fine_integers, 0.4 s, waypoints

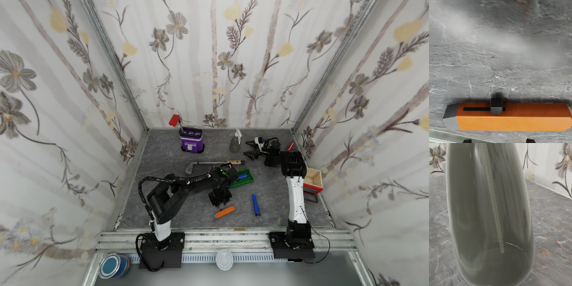R 539 -161 38, 29 96 -2, 95 -29 -8, 96. L 154 27 60, -23 -12 -97, 39 -92 2, 34. Camera -112 73 897, 63 -2 -78, -1 -100 1
53861,-16120,3805,-14630,-10056,-13549,9620,15388,2689,5967,29854,6089,-3793,3368

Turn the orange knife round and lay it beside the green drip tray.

53463,-15916,6805,-14015,-10699,-13805,9668,14786,2494,2567,29957,6186,-3917,3436
